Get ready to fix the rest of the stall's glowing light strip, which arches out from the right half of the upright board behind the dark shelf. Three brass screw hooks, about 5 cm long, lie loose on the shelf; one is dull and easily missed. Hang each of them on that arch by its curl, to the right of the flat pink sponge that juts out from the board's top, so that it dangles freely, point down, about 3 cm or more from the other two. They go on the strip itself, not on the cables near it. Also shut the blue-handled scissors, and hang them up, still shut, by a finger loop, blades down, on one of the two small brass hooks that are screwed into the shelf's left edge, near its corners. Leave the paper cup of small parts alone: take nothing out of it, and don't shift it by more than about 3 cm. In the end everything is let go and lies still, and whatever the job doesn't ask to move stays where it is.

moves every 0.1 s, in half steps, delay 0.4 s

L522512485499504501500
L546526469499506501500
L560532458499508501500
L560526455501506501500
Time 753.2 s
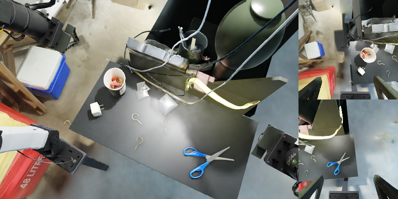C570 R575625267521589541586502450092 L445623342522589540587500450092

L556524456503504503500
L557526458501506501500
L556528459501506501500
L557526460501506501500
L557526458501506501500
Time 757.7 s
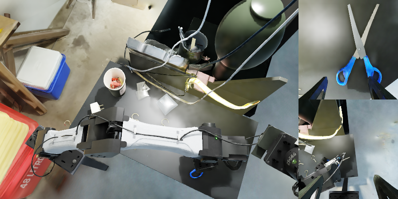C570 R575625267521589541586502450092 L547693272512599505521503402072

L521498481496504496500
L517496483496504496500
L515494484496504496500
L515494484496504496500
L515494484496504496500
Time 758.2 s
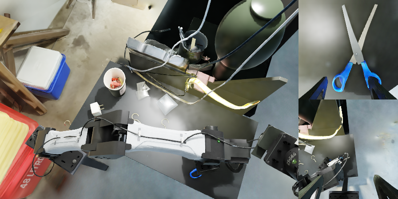C570 R575625267521589541586502450092 L548695271512599505521503402072

L515494484496504496500
L511494486
L505498491
L501500496
hold
hold
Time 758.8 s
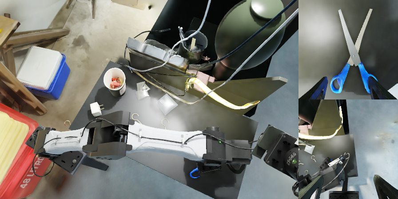C570 R575625267521589541586502450092 L550695269513599504520501402072

hold
L508508497500496500500
L513514493500492500500
L514518491500490500500
L507514493500490500500
L504512498501492499500
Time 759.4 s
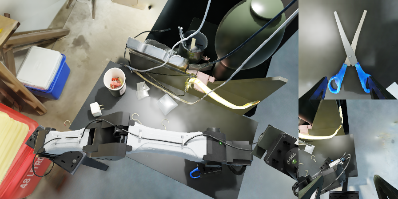C570 R575625267521589541586502450092 L550695269514599503519500402072

L504510501501492499500
L503514503501494499500
L500520503
L497518503
L490518504502494504500
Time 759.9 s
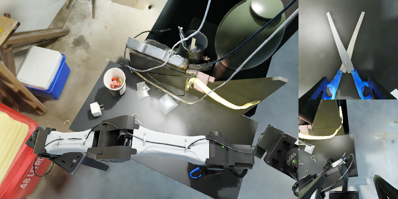C570 R575625267521589541586502450092 L552698267514599503521500402072

L487520505503494506500
L487520505503496506500
L487518505503496506500
L490516504502496504500
L490514504502496504500
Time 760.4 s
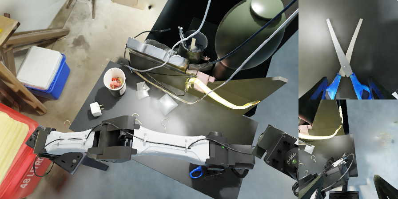C570 R575625267521589541586502450092 L554698267516599502521499402072

L493510502
L496504502
hold
L499502501501500501460
L499502501501500501460
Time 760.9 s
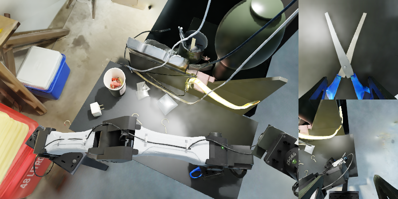C570 R575625267521589541586502450092 L552700267513599503523499403072

L499502501500500500464
L499502501500500500482
L497502503501500501491
L497502503501500501491
L497502503500500500491
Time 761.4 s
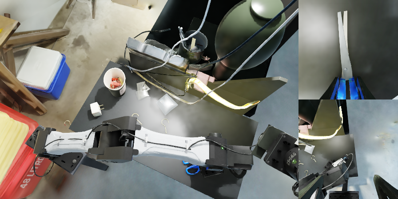C570 R575625267521589541586502450092 L552700267514599503523500403025

hold
hold
hold
hold
hold
hold
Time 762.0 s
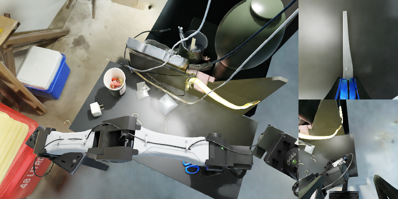C570 R575625267521589541586502450092 L552700267514599503523500403024

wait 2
L466470501496492507490
L435436499492482514490
L418424499486476517490
L429412499482470508490
L441406499480470500490
L438406502477468501490
L435414507477466501490
L435424513477466501490
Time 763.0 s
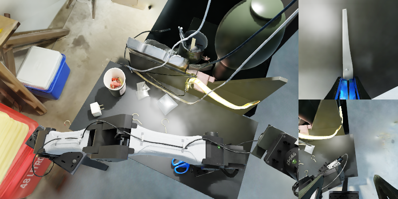C570 R575625267521589541586502450092 L539698267499600502532502405024

L462436508483428500490
L487446502489392500490
L503456500493360504490
L504460501496344507490
L507460504499336507490
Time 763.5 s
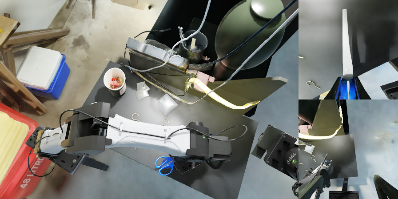C570 R575625267521589541586502450092 L525690268493600493548497413024

L506460506499334507490
L478452509492368509490
L448446514486404509490
L440438517482434505490
L437434517479450499490
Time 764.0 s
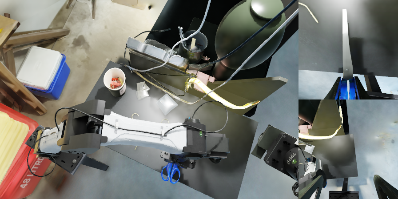C570 R575625267521589541586502450092 L523689268494599490599505485024

L431440514476458499490
L434448512476464499490
L438452513474464498490
L435456513473464496490
L440456514474466495490
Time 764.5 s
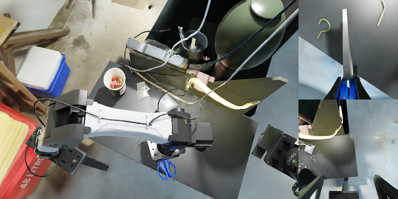C570 R575625267521589541586502450092 L508685271489598481594516530024

L440458514476466494490
L440460514474466492490
L442464514476468494490
L444466516474468492490
L438468518473466494490
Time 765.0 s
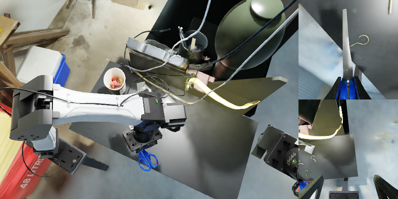C570 R575625267521589541586502450092 L491682275489594467584526547024

L441470516474470492490
L444472518477472489490
L441474521476472488490
L447476521478474488490
L450480524478474485490
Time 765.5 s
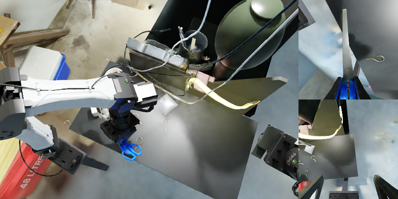C570 R575625267521589541586502450092 L475680280496588453570536562024

L447482530480474484490
L451484528483476483490
L454486534485476481490
L451488539485474481490
L456490538487478482490
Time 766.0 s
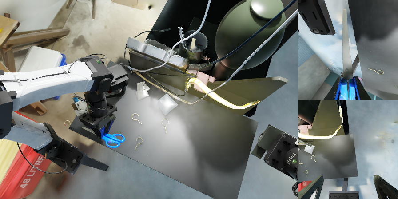C570 R575625267521589541586502450092 L461679286506580440553548570024

L454498542485478483490
L450504549487476485490
L453504546490480488490
L455504553491480489490
L456506566491476489490
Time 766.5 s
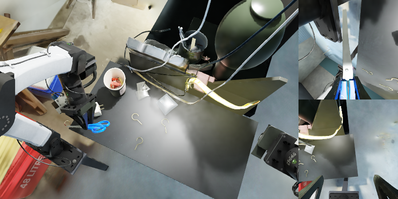C570 R575625267521589541586502450092 L450679293524571434540555573024

L462506569496478490490
L466508576497476492490
L468510583496474490490
L474510580497474492490
L484512581496472490490
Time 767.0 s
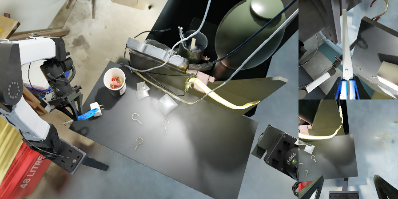C570 R575625267521589541586502450092 L440682302540560431527565571024

L491510588494466492490
L495510584496468490490
L505510588494462492490
L515510594491458492490
L516508587491460492490
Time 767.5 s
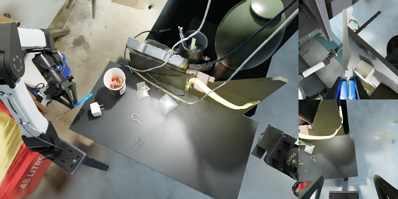C570 R575625267521589541586502450092 L435687315553552433518570569024

L523508589490456490490
L526506588493456490490
L528506587493456490490
L526502580493460490490
L523498572494464492490
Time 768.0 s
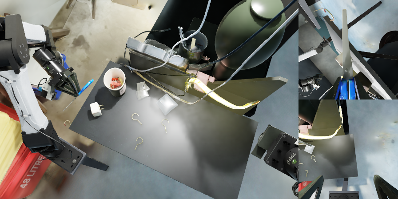C570 R575625267521589541586502450092 L437693327567544440508576565024

L521496565496468493490
L517494558498474493490
L512492548501480496490
L511492544504482496490
L510492542504482496490
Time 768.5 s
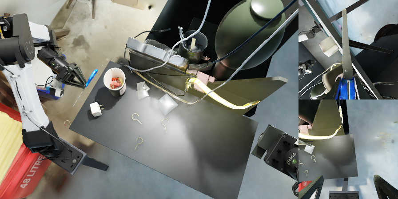C570 R575625267521589541586502450092 L442696337578537450499581559024

L510494545504482496490
L511494546501482496490
L512494545501482496490
L511492541504484496490
L509490537504488496490
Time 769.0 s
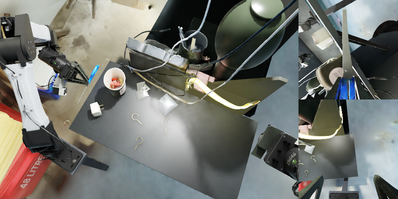C570 R575625267521589541586502450092 L443697340582535455496582557024

L508488532506490497490
L505490530506492497490
L505488527506492497490
L505488527506494497490
L503490523506494497490
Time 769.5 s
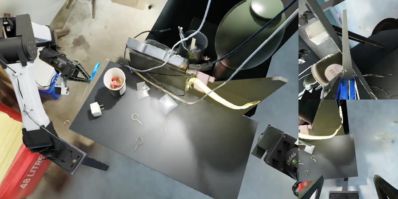C570 R575625267521589541586502450092 L444698342585534459494583555024

L503492514
L503494506
L500496503
hold
hold
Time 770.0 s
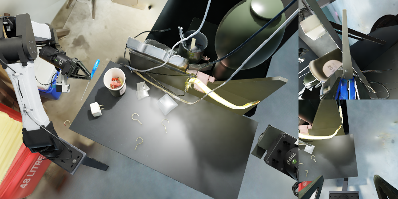C570 R575625267521589541586502450092 L445697345586534462493582557024

hold
L497520511500498500490
L494542524500496500490
L492560531499492501490
L492564528499492501490
L492544520497492500490
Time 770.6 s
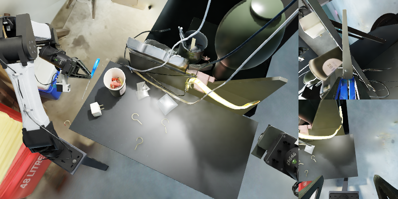C570 R575625267521589541586502450092 L445697347586534463493581558024

L492536520499494499490
L493534519500494500490
L492536517500494500490
L492532514500494500490
L492528512500494500490
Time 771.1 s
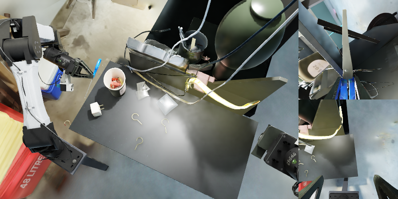C570 R575625267521589541586502450092 L445707352587534465491582557024

L496522507
L502520504500498500490
L504518504
L509520503500502500490
L507516501
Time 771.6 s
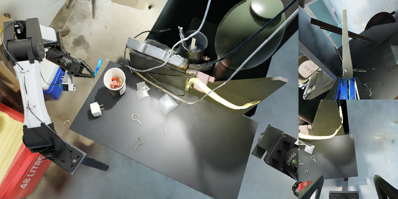C570 R575625267521589541586502450092 L445711354588534466490581557024

L506514500
L501510499
L500510500
L499510499
L499510499
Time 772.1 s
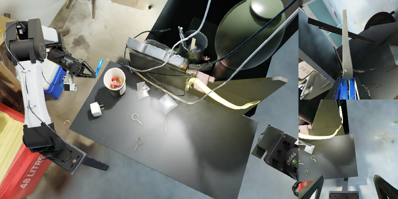C570 R575625267521589541586502450092 L445713355588534466490581557024

L499508499
L500506500
hold
hold
L504500498
L507500498500502500490
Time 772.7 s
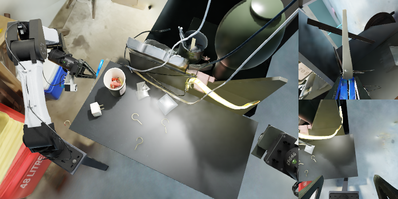C570 R575625267521589541586502450092 L446714355588534466490582557024

L510498496
L513498493499504499490
L513498493
L513498493499504499490
L513498493497506500490
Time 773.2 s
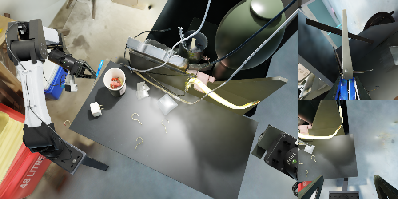C570 R575625267521589541586502450092 L446715355587534466490581558024

L514498491497506500490
L514498491497506500490
L513498493
L508498494
L506498494
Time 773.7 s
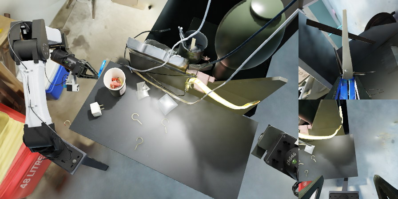C570 R575625267521589541586502450092 L448715354587534464492581558024

L503498494
L503498494
L503498494
L503498494
L503498494
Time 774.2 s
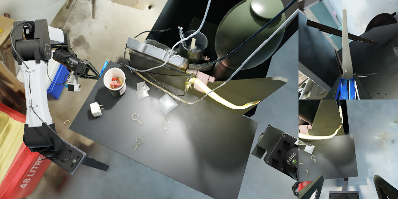C570 R575625267521589541586502450092 L450715354586534462493582557024

L501498496
L501498496
L501498496
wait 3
L503504503513502493490
L506508508525504485490
L507514513536506479490
L509520517545506476490
L510520521549506475490
L509518525552504475490
L506512522541504481490
L505512521539506482490
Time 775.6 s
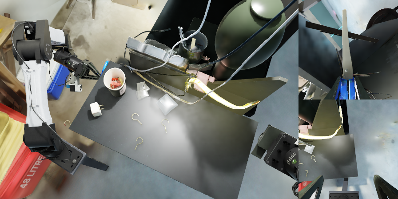C570 R575625267521589541586502450092 L451716354588531464500576565024

L505514521541506483490
L505512521538504484490
L506512522539504482490
L506514522543504481490
L506510522539504482490
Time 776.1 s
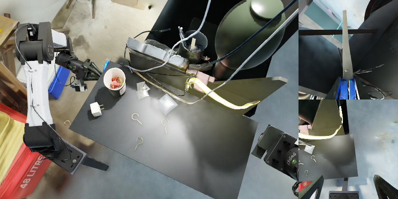C570 R575625267521589541586502450092 L452718356591527469509560579024

L502506518531504488490
L500504514522504494490
L499502510517504497490
L497502509516504498490
L497502509516504498490
